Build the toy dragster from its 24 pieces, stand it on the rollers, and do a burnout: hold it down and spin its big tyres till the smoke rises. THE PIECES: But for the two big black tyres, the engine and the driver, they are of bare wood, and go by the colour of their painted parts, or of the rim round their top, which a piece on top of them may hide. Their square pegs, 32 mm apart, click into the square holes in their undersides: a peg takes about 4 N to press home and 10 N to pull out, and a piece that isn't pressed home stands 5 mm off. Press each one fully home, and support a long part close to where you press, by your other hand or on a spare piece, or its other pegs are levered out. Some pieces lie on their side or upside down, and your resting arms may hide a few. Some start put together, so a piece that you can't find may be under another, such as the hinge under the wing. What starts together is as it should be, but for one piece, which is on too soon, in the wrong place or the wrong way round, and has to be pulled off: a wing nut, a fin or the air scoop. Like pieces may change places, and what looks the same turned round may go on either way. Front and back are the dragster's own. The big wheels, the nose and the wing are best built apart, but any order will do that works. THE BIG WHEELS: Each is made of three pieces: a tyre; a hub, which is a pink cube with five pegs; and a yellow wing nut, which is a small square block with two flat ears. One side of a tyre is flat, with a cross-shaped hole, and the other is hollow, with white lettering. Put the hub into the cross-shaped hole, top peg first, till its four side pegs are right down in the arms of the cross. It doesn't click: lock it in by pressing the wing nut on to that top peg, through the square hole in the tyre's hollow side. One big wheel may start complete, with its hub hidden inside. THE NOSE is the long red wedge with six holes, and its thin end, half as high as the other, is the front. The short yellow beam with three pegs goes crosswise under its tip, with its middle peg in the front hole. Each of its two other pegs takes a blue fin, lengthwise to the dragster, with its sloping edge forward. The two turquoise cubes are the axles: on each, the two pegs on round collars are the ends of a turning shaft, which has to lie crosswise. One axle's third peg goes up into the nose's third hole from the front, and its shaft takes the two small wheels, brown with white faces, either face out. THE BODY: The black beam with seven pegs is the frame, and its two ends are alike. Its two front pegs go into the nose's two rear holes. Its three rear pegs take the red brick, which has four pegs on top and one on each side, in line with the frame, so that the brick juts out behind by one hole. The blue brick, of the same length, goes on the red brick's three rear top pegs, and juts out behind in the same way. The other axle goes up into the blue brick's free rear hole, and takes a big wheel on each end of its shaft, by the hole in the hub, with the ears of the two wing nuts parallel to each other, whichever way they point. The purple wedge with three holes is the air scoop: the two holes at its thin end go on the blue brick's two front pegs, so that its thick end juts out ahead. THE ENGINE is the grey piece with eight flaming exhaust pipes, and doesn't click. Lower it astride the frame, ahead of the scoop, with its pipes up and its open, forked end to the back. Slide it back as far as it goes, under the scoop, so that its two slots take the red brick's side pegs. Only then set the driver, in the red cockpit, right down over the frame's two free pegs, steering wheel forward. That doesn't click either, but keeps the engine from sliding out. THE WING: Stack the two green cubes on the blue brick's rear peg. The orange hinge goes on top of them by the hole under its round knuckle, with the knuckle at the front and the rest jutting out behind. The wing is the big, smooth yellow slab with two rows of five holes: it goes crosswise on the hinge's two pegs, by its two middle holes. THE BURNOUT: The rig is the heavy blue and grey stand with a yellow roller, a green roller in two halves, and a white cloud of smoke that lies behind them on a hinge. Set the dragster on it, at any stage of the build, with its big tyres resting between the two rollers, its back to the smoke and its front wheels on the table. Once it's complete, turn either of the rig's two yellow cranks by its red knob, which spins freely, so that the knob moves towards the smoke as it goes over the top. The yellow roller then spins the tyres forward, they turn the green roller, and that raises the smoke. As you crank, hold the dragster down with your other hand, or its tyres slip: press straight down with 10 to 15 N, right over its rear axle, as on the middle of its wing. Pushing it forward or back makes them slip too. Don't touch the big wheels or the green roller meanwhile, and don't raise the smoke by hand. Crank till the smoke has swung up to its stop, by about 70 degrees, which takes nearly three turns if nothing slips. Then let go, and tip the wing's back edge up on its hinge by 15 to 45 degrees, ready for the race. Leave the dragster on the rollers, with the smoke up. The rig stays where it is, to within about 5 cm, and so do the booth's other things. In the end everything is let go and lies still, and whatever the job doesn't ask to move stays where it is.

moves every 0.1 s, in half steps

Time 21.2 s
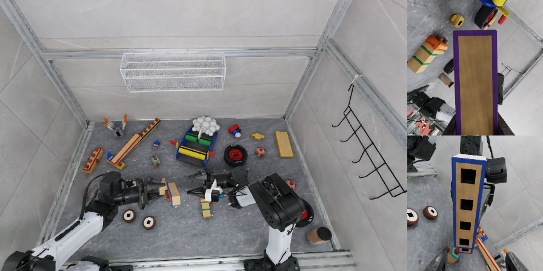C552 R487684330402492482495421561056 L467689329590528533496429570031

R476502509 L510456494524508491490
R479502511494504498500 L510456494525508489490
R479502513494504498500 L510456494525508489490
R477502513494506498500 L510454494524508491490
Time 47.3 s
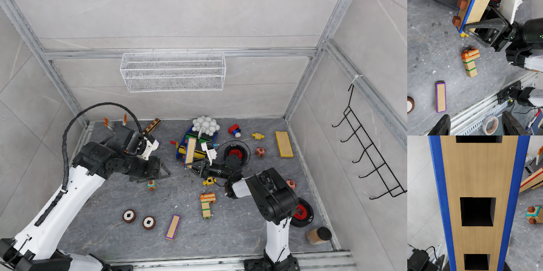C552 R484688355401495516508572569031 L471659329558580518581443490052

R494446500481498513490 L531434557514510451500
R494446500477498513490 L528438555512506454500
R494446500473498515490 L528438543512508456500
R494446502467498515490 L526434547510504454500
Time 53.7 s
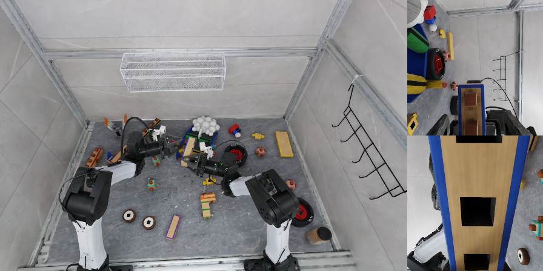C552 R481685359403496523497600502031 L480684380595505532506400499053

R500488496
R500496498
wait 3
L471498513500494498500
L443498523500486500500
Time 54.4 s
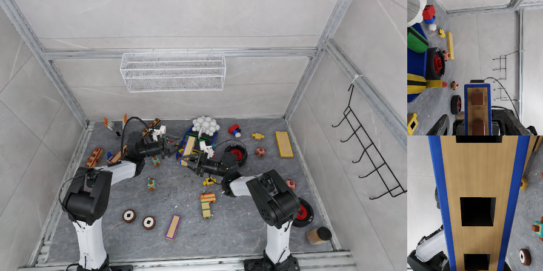C552 R481684358403495523496600504031 L480683380595505532506400498053

L431500529500484500500
L421502528498490498500
L425502521496502498500
L482500497496522496500
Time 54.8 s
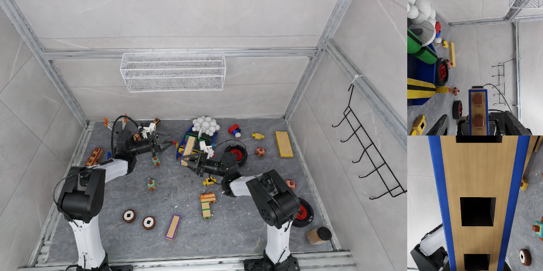C552 R481684358403495523496600504031 L468683385593504536505400497053

L533502477494538496500
L547508470492536496500
L556508464490538496500
L549506468492536496500
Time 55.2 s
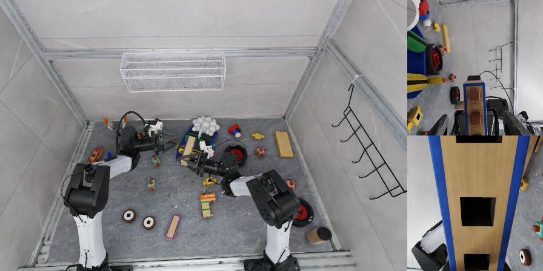C552 R481684358403495523496600504031 L475682382598501519502400495053

L529504479494526498500
L525502481494522498500
L525504481492522498500
L527506485490522500500
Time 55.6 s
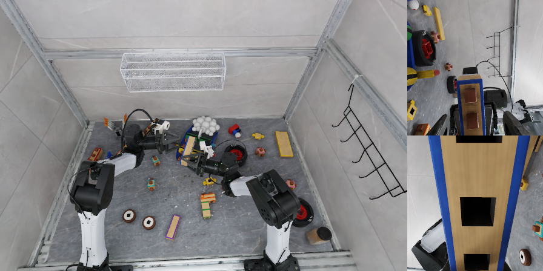C552 R481684358403495523496600504031 L480682380600500507500400493053

L527510485490520500500
L521510485488516499500
L515510489488512501500
L510510492488510501500
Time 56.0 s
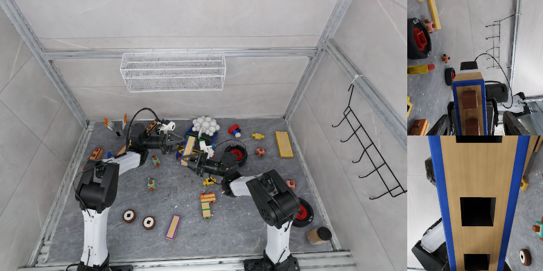C552 R481684358403495523496600504031 L484682378600499498499400493053

L508508494490508502500
L506512504488502501500
L504516510484494501500
L501518518482490501500
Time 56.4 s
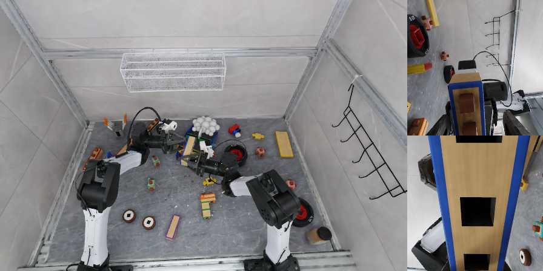C552 R481684358403495523496600504031 L485681377600499495498400494053

L501514518484490501500
L499512514486490501500
L499512512488492501500
L500510510490492502500
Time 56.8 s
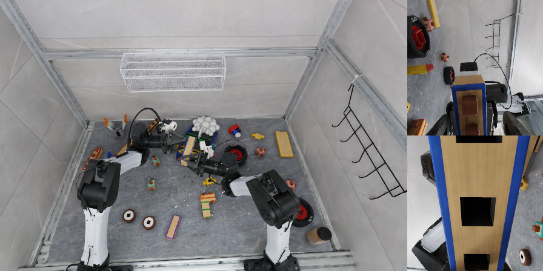C552 R481684358403495523496600504031 L485682378600499497499400495053

L500510510490494502500
L500510510490494502500
L500510510490494502500
L500510510490494502500
L500510510490494502500
L500510508490494502500
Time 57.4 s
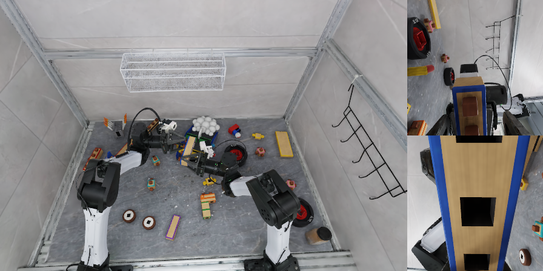C552 R481684358403495523496600504031 L485682379600499498499400496053

L500510506490496500500
L500508502492498500500
L500506500
hold
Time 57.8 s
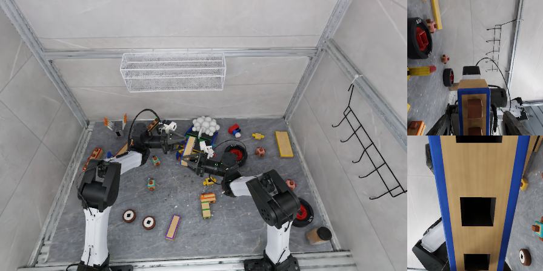C552 R481684358403495523496600504031 L485683379600499499499400500053

hold
hold
L504502500500498502500
L508502500500496504500
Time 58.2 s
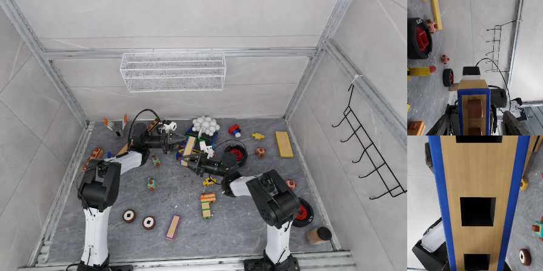C552 R481684358403495523496600504031 L485683380600499500499400500053

L508504498500494506500
L508500498500494506500
L506492496502496504500
L504484494504496504500
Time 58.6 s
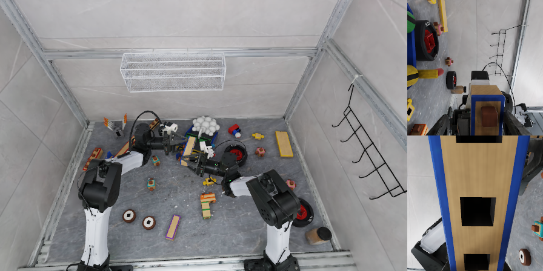C552 R481684358403496523496600503031 L486686380600502503502400503053

L502480494504498502500
L500476492
R500496500 L500476492
R500496498 L500476492
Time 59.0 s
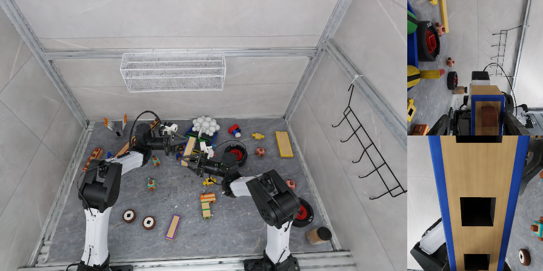C552 R481684358403496523496600503031 L487687381600502503502400503053

R498496498 L500474492
R498496498 L500474492
R500496498 L500474492
R500496500 L500474492
R500496498 L500474492
R498496498 L500476492
R498496498 L500478492506500500500
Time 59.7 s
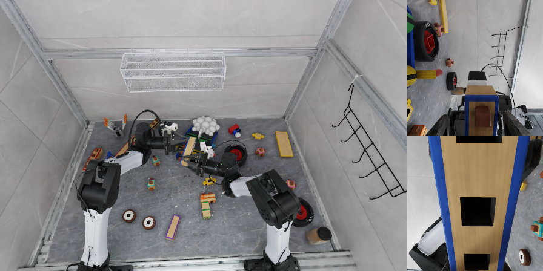C552 R481684358403496523496600503031 L487684380600503504503400502053

R500496498 L498488494
L498498496
hold
hold
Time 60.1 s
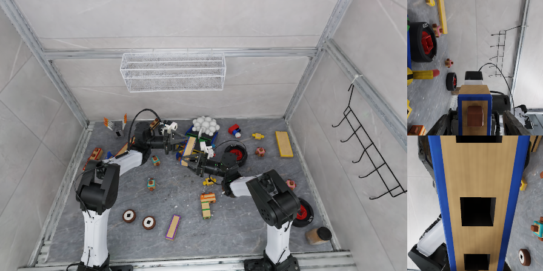C552 R481684358403496523496600503031 L487684380600503504503400501053

hold
hold
hold
L500496498
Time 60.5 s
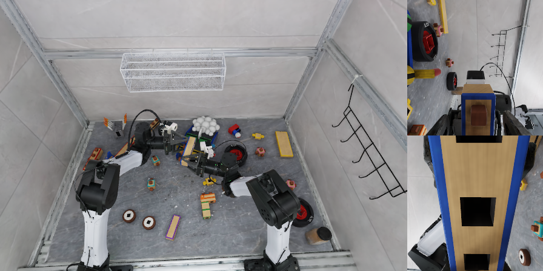C552 R481684358403496523496600503031 L487684380600503504503400502053

L500496500
L500496500
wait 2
L510496500
L520496501
L522498501
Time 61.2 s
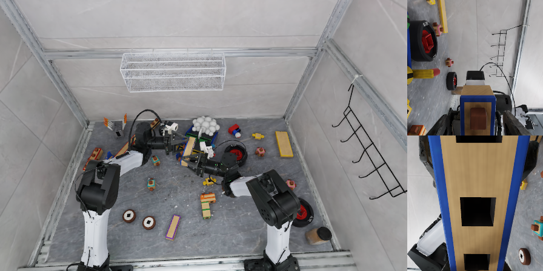C552 R481684358403496523496600503031 L488684379600503503503400502053

L524496503
L520496507
L518496511
L518496511
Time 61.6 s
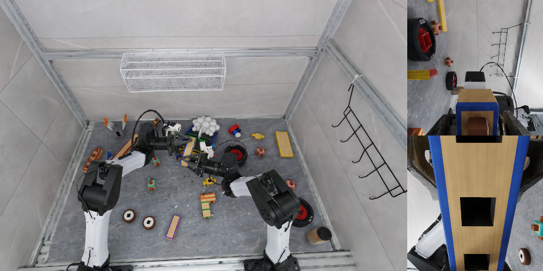C552 R481684358403496523496600503031 L491684378600504503504400501053

L519498513
L519500513
L517504513
L511508513
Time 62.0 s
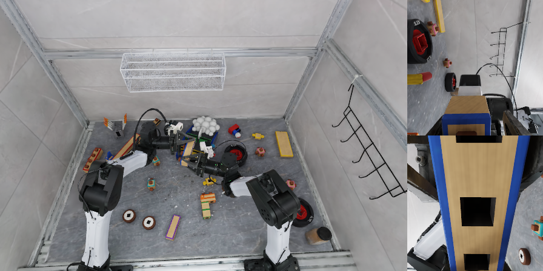C552 R481684358403496523496600503031 L494682378600503503503400499053

L507512512
L503512512
L503512512
L504514510
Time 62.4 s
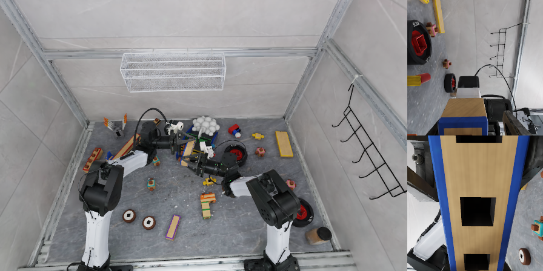C552 R481684358403496523496600503031 L494682379600503503503400499053

L504516510
L504516510
L504516508
L504516506
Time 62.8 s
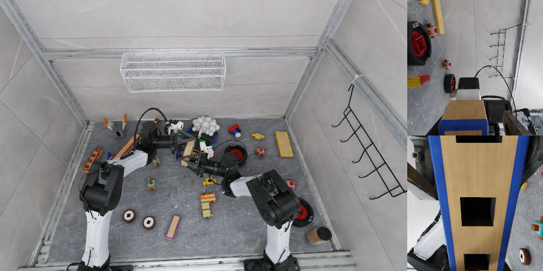C552 R481684358403496523496600503031 L494682379600503504503400499053

L502516506
L502516504
L502510502
L500504502
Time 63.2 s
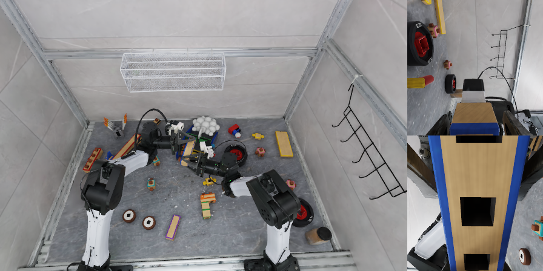C552 R481684358403496523496600503031 L494683380600503504503400501053

hold
hold
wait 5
L500500500500500500460
L500500500500500500460
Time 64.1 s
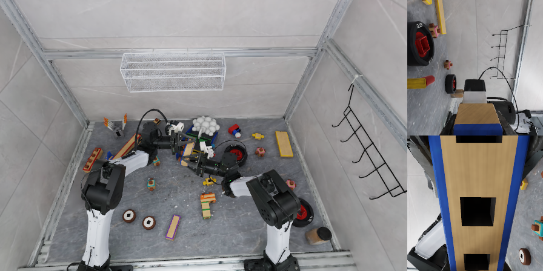C552 R481684358403495523496600504031 L494684380600503504503400501033

L500500500500500500466
L500500500500500500469
L500500500500500500469
L500500500500500500469
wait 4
R498502502498500500525
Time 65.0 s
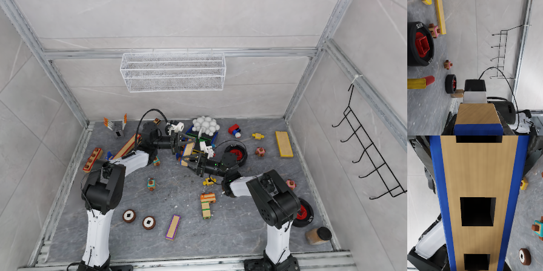C552 R481684358403495523496600504032 L494684380600503504503400500032

R498500502498500500525
R500502502498500500522
hold
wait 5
R525508487498494500500
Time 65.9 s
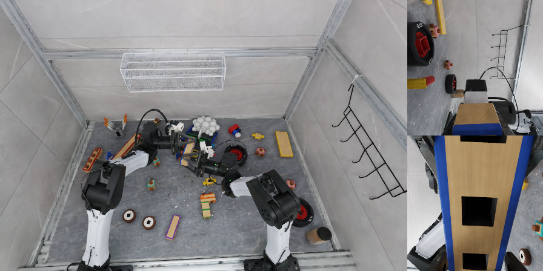C552 R481684358403495522496600504054 L494684380600503504503400501031

R551514474500490500500
R576516467500492500500
R584516464498494500500
R582516464499494488500
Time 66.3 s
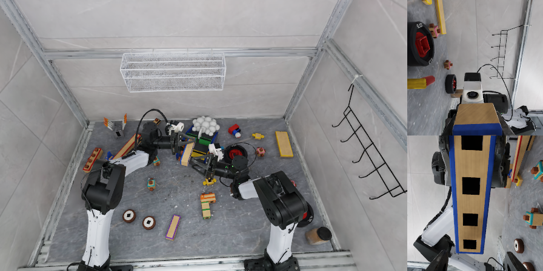C552 R493685355402495522496600504054 L494684380600503504503400501031

R578520463499496476500
R576514467502498464500
R571518471498500456500
R573540475490504448500
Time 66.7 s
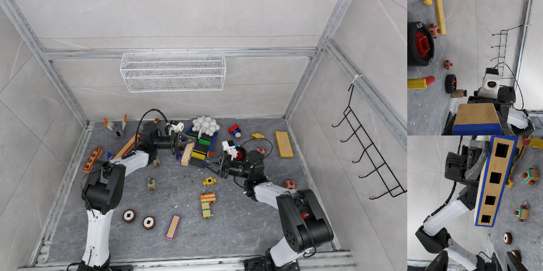C552 R506679353403506525510599513054 L494684380600503504503400501031

R577558481483508443500
R579568480479510439500 L484492501510494502490
R583572472477510437500 L468486503522488505490
R584570462477508437500 L454488502532482511490
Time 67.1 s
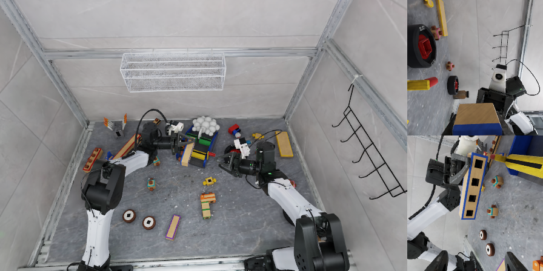C552 R518680353411531533536593511054 L493685380600505506505400498031

R586564454477506439500 L446486498539476516490
R586556450477504441500 L440478499545474520490
R584550448479502441500 L442478499549476524490
R584544448481502443500 L446488500547478530490
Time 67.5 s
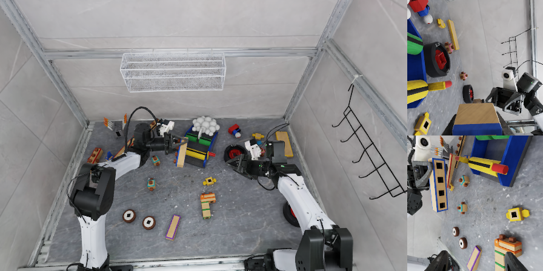C552 R531682351425555536561579506054 L485684381597512519516403481031

R585540446481502443500 L446498500545480534490
R587536446481502443500 L444506497542484538490
R586532448481502443500 L444510495540486542490
R588530448481502443500 L444504497540490544490
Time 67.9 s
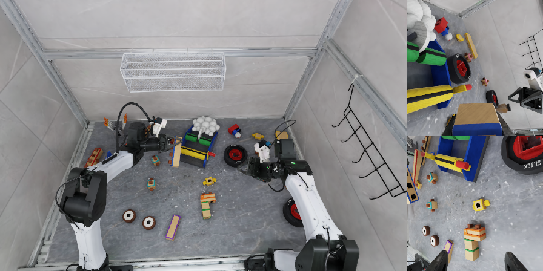C552 R543684347444574538580560503054 L478686382592524531534412466031

R588528448480504445500 L446498498542492544490
R588528448480504445500 L446498498540496546490
R588524450482504445500 L446498498540498548490
R590522452482504445500 L446496498538502550490
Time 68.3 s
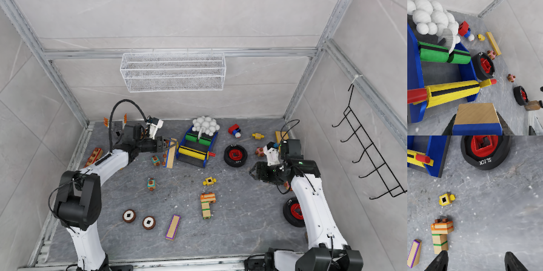C552 R556685343467586538593537499054 L471690383584539538553428456031

R592520454482506445500 L446496498536506550490
R588522454480506447500 L446502498532510549490
R584526454480504449500 L446512496528514551490
R574526455480504457500 L446520492524516551490
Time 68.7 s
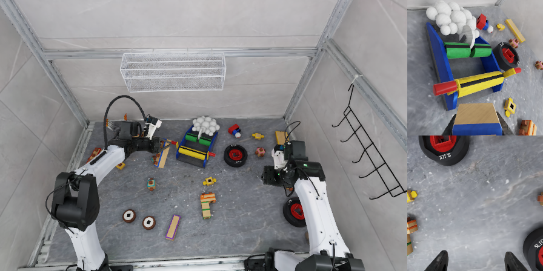C552 R568686339491592537599512495054 L464692384575553541566449445031

R564526457482504463500 L446526492520520551490
R539516470485506477500 L446534490516522551490
R517508481491508488500 L446538492514524551490
R507512484488508495500 L448548490510526550490
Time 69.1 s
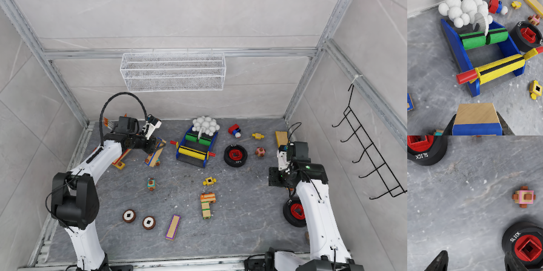C552 R574685338502592538600500493054 L457694385565565540570471435031

R503514484488506499500 L449554488506530550490
R501514484490504500500 L449552486502532550490
R499514484490504502500 L447548486502534548490
R501514484488504501500 L455546480498532542490
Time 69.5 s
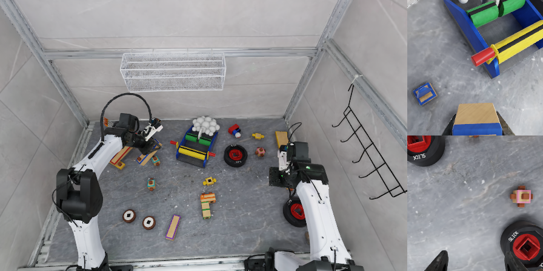C552 R574684338503592538600500492054 L451700386553577535565489424031

R499516486488504501500 L461546476494530538490
R499516486488504501500 L471542475491526532490
R499516486488504501500 L477538477491524526490
R499516486488504501500 L483536477491520520490
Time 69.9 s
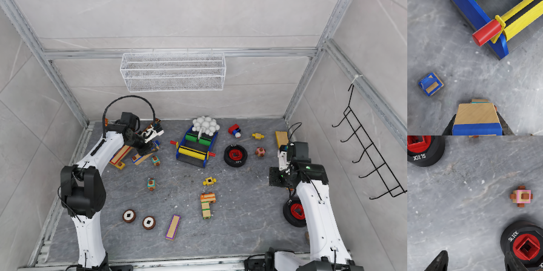C552 R574684338503592538600500492054 L447704385545584529557498418031

R499516486488504501500 L487538477491516514490
R499516486488504501500 L491532480492510510490
R499516486488502501500 L493530484492508506490
R499514488490502502500 L495530484492506504490
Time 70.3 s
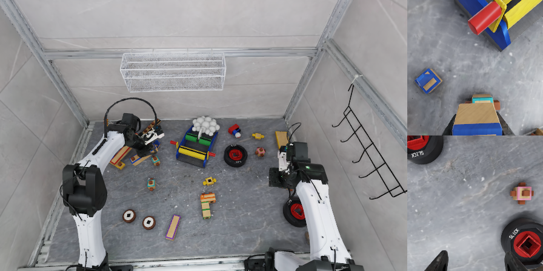C552 R574685337503593536600500491054 L446707384543587526553499415031

R500510492492500500500 L497532484492504502490
R500508494 L499532484492504502490
R500508496 L497534484494504502490
R500506496 L497536484494504502490
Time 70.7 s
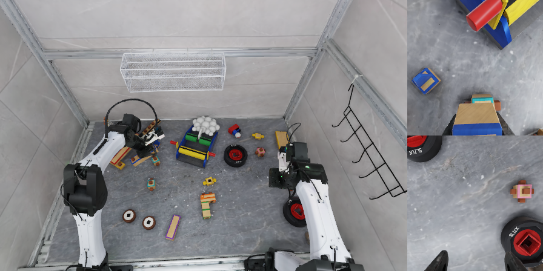C552 R574685337504593535600500490054 L446709384542587525553499415031

R500506496 L497536484494502502490
R500506496 L499530486494502500490
R498506496 L499524488
R498506496 L499520488
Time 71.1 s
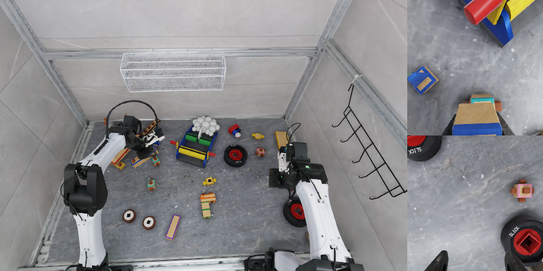C552 R574686337504594535600500490054 L446711384542587525553499415031

R500506498 L499520486494502500490
R500504498 L499520486494502500490
R500504498 L499520486494502500490
R500504498 L499520486494502500490
R500504498 L499520484492502500490
R500504498 L499520484492502500490
L499520484492502500490
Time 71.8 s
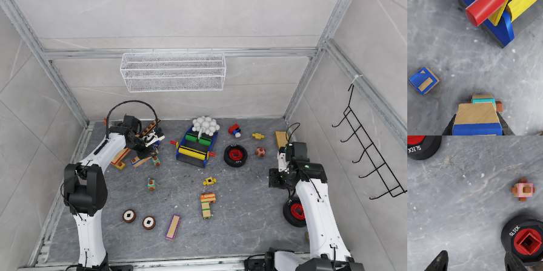C552 R574686337504594534600500491054 L446710384542587526553500415031

L499520484492504500490
L499520484492502500490
L499518484494502500490
L499516484494502500490
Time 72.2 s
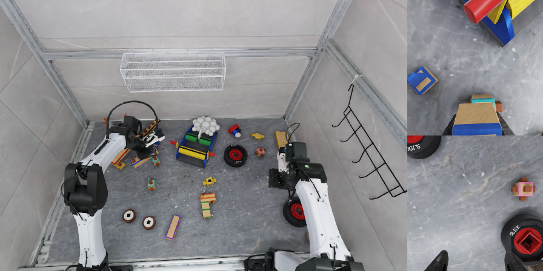C552 R574686336504594533600500491054 L446712384542587525553499415031

L499514486494502500490
L500508490
L500508490
L500508490
L498508490
L498508490
L500508490
L500508490
L500508490
L500508490
L498508490
L505506480488502505490
L511504470482500509490
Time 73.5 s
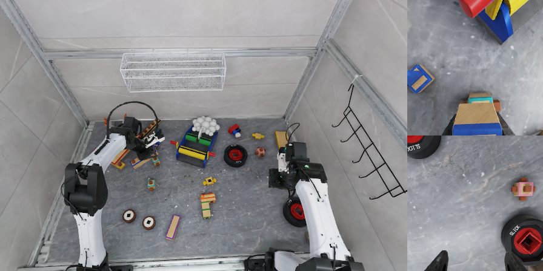C552 R574686336504594533600500491054 L446712383541588523552497415031

L507504476479498515490
L503504484483496517490
L496506490485496517490
L488510489485494519490
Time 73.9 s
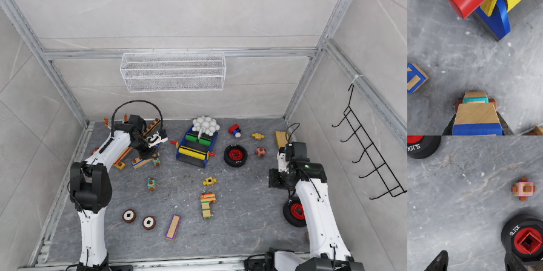C552 R574686336504594533600500491054 L447713382535592518552497415031

L486510489485494519490
L486508489487496519490
L491506488487496515490
L493506486487496515490
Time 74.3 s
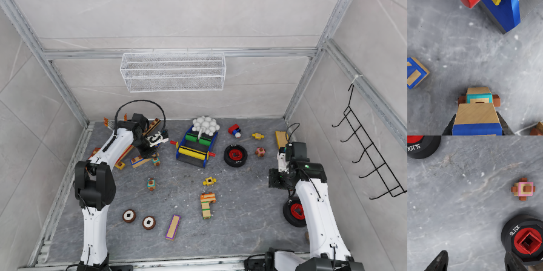C552 R574686336504594533600500491054 L446714382527595515553498415031

L495510486489496512490
L495514486492496508490
L495512486494496504490
L495516488494496504490
